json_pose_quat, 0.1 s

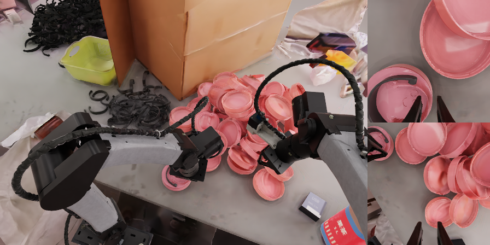R 273 -121 165, 22 34 -91, 84 -54 0, 21. L 239 73 41, 31 0 -95, 6 -100 2, 21. Camera -109 -8 717, 61 18 -77, 29 -96 0
{"right": {"position": [0.273, -0.121, 0.165], "rotation": [0.101, -0.859, -0.467, -0.182], "gripper": 0.021}, "left": {"position": [0.239, 0.073, 0.041], "rotation": [0.004, 0.987, 0.029, 0.155], "gripper": 0.021}}

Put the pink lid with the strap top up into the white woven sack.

{"right": {"rotation": [0.100, -0.859, -0.467, -0.182], "gripper": 0.022}, "left": {"position": [0.234, 0.076, 0.032], "rotation": [-0.007, 0.988, 0.030, 0.149], "gripper": 0.022}}
